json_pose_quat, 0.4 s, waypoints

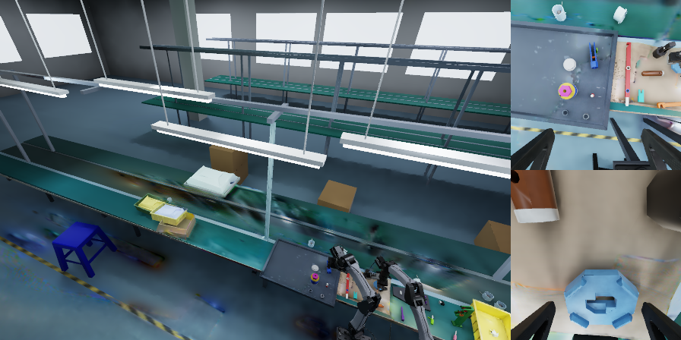R 437 6 32, 2 -3 -100, 100 -4 2, 92. L 271 367 330, 51 1 -86, 0 -100 -2, 92. Camera -861 589 1754, 80 25 -54, 30 -95 0
{"right": {"position": [0.437, 0.006, 0.032], "rotation": [0.016, 0.720, 0.694, -0.002], "gripper": 0.092}, "left": {"position": [0.271, 0.367, 0.330], "rotation": [0.007, -0.965, 0.001, -0.262], "gripper": 0.092}}

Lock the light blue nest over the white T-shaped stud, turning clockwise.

{"right": {"position": [0.442, 0.007, 0.029], "rotation": [0.020, 0.721, 0.693, 0.006]}}
